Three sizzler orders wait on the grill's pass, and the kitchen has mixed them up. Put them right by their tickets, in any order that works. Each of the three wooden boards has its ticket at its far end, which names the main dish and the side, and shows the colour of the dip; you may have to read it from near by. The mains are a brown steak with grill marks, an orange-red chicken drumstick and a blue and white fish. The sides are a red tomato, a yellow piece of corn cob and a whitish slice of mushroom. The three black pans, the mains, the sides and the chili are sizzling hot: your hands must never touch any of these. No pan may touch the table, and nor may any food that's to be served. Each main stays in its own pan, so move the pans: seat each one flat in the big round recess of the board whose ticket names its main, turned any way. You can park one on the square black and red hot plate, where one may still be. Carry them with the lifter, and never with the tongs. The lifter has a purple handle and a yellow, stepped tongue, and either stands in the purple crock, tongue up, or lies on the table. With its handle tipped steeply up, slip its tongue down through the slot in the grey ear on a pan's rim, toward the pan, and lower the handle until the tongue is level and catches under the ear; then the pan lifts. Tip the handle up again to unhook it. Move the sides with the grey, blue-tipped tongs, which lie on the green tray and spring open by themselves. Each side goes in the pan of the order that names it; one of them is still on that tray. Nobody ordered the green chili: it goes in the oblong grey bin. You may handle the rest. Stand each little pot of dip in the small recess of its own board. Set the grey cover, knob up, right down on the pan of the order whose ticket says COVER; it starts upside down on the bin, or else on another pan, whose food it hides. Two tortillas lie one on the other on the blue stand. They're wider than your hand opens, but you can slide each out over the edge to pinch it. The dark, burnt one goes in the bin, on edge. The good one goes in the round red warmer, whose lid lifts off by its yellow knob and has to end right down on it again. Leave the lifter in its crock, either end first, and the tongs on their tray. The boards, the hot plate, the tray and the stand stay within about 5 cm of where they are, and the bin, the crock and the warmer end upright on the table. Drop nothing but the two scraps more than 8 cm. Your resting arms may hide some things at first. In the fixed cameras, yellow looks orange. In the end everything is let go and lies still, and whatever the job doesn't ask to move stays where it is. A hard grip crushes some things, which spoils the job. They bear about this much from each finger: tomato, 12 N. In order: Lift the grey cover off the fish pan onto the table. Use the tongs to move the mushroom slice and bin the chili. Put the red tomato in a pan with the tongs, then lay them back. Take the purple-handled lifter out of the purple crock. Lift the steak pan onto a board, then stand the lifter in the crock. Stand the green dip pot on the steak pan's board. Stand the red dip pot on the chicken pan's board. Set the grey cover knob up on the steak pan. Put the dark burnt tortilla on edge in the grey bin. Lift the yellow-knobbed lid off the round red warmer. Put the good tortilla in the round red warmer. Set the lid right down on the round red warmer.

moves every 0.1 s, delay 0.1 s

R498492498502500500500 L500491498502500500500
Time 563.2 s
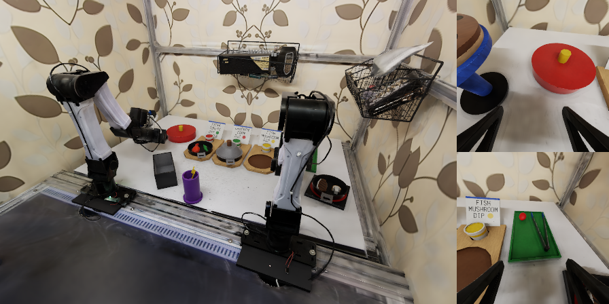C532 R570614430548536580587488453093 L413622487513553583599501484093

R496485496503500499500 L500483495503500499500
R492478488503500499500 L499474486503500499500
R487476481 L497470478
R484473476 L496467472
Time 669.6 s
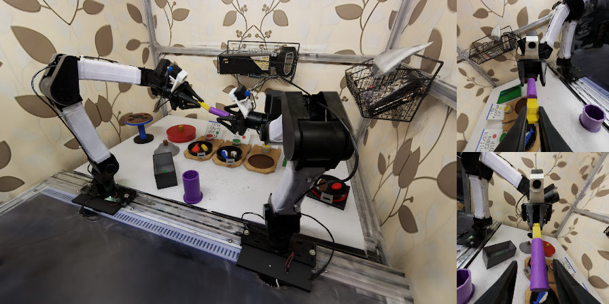C532 R495567423411499546544467584052 L478561431588519456452535419018

R487499513502503498500
R492501510502503498500
R494501507502502498500
R498500505502502499500
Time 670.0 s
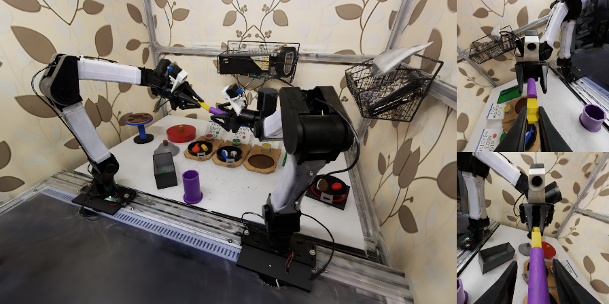C532 R490567426411500546544466583052 L478561431588520457453535419018

R499500503
hold
hold
hold
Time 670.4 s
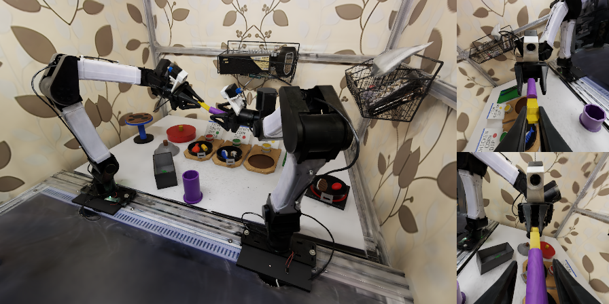C532 R490567427412500547544466583052 L478561431588520457453535419018

R499500501502501499460
R500500501502500499460
R500500501502500499468
R500500500501500499480
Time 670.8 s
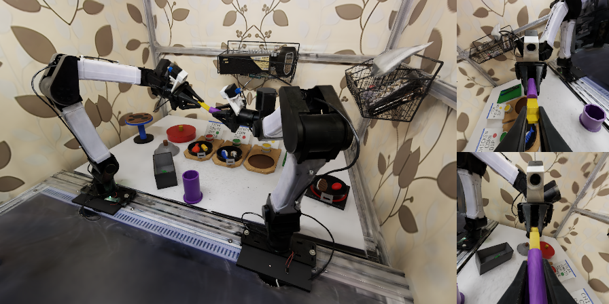C532 R490567427412500548545465583022 L478561431588520457453535419018

R500500500501500499480
R500500500501500499480
hold
hold
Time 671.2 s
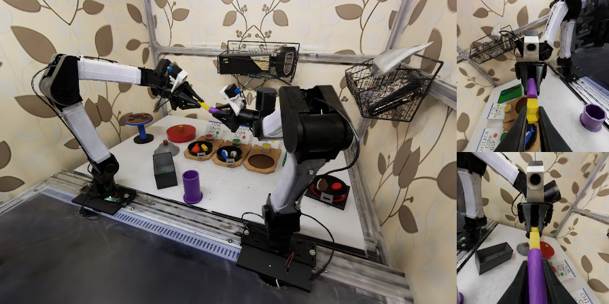C532 R490567427412500548545465582022 L478561431588520457453536419018

hold
hold
L500500499499500501527
L500500499499500501527
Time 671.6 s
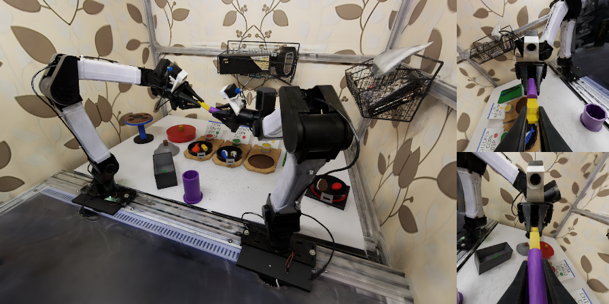C532 R490567427412500548544464582022 L478561431588520457453536420020

L497500501500500501522
L493501502
R502497498495505499490 L483500507
R505497496490509497490 L474498511
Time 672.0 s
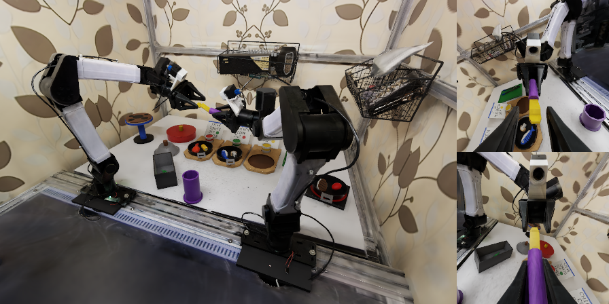C532 R490568427412502548544464582022 L477560432588520458453536419044

R509503496480516493490 L465496511499498501500
R512508498474521490490 L460498507497495502500
R514525503466524487490 L459506504491487506500
R516544506459526486490 L460509503487479509500
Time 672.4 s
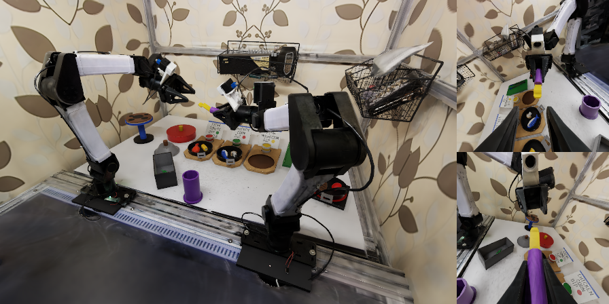C532 R491566426420516558553474581022 L467556439591522466460538417044

R519551505455527485490 L461511503485472511500
R521549501455528485490 L464515510483467513500
R522542498457529485490 L466519519481463515500
R523537495459529485490 L467523524479461515500
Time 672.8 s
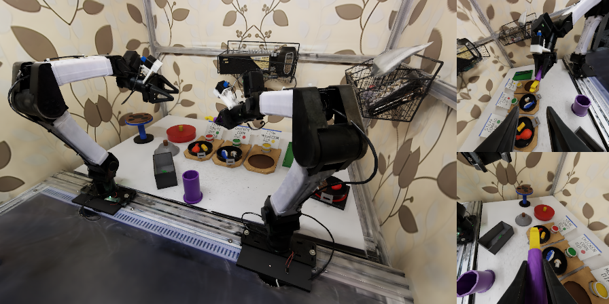C532 R493577428439551561568494573022 L453555439596527490483527405044

R523535494460530485490 L465527526478460516500
R523535492461530485490 L463531526479459516500
R523534490461530485490 L461535525479458516500
R523532488461530485490 L459541523478458516500
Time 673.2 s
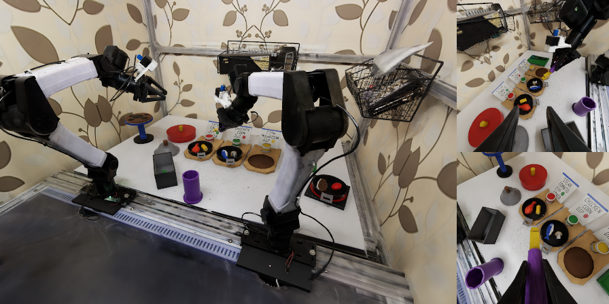C532 R497585429464580549584506553022 L443558444589539522518512402044

R523530487461530485490 L457545523478457515500
R523528484461529485490 L456548523478457515500
R522527483464527486490 L454553524477456516500
R521526481466525486490 L453555525477456517500
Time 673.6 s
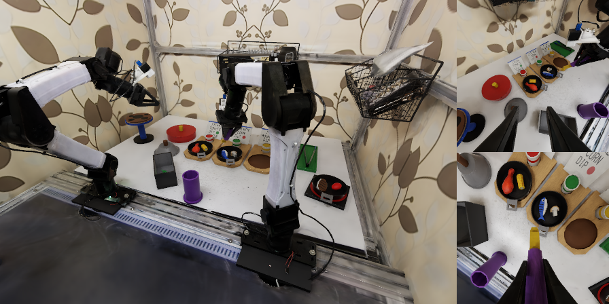C532 R501593431486596523596507528022 L431567449570555545554500416044

R518524483473520489490 L454554523479458517500
R515521486479516491490 L455551520481461517500
R511519489486511494490 L461543516484467515500
R508518494491508496490 L466536513487472513500
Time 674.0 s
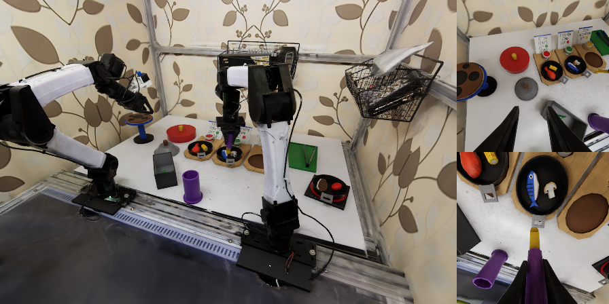C532 R503601430497600502599503511022 L420578455542572555582495444044

R506517498495506497490 L474528508491479510500
R505518500496505498490 L480523505493485509500
R505518501497504498490 L487519502495491507500
R505519499496504498490 L491517501495494506500
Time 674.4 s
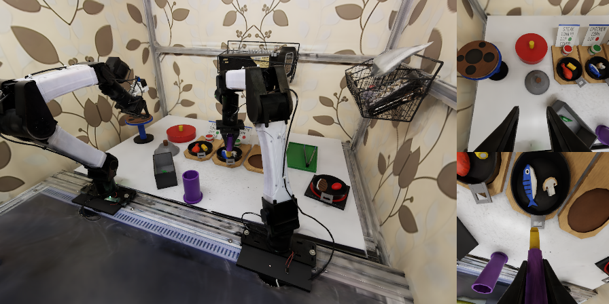C532 R502604431498600499600502509022 L413583458525579556592498461044

R506516498496503498490 L494515500496497505500
R507514497496503497490 L495514500496498504500
R507511495496503497490 L496514500497499504500
R507510494496503497490 L496514500497499504500
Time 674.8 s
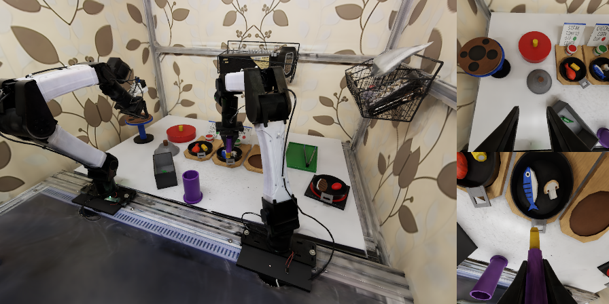C532 R502607432498600500600502508022 L412584458523580556593498464044

R507510493495503498490 L497512500497499503500
R508510493495503498490 L498506501
R507508494496503498490 L499502502
R505505495497503498490
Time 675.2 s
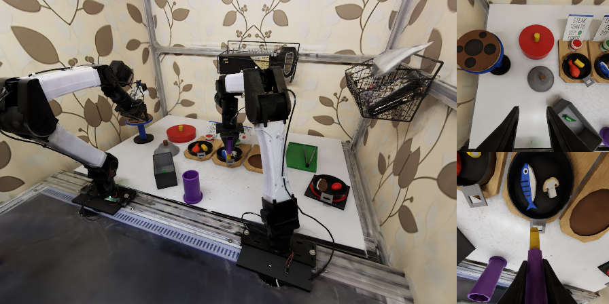C532 R503608432499600498600501507022 L412587458520582553594500465044

R503501497
R502500497
R501500497
R501500498
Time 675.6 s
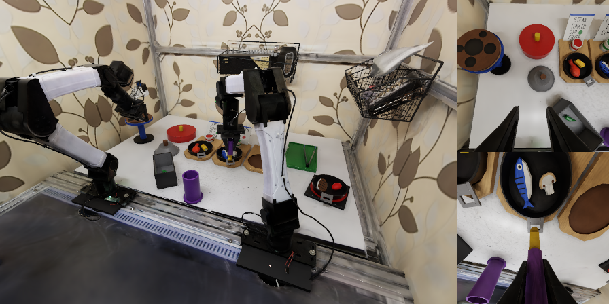C532 R504609431500600497600500505022 L411587458520582553594500465044

hold
hold
hold
hold
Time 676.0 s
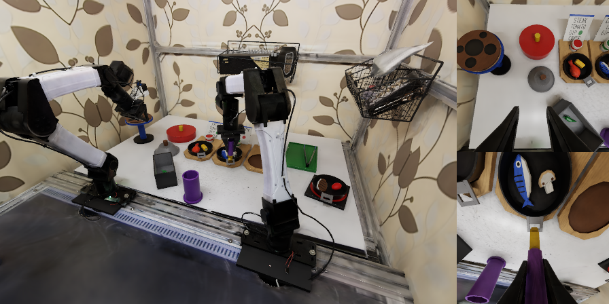C532 R504609431501600496600499505022 L412587458520582554594500465044

hold
R501499500499500501490
R503498500498501501490
R502498501
R500497502
R497495502
R497495502
